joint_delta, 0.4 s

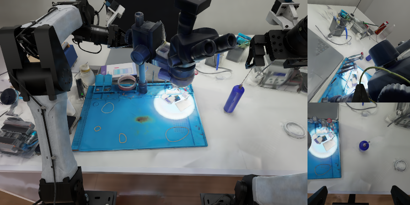R joints -12 76 97 -85 -6 -12, 269 -271 299, 45 1 -89, 2 -100 0, 95. L joints 3 127 120 -63 72 32, 480 96 244, 16 -94 -29, -77 -31 57, 2. Camera -83 5 552, 66 2 -75, 2 -100 -1

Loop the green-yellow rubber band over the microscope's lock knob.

L495499505490504498498
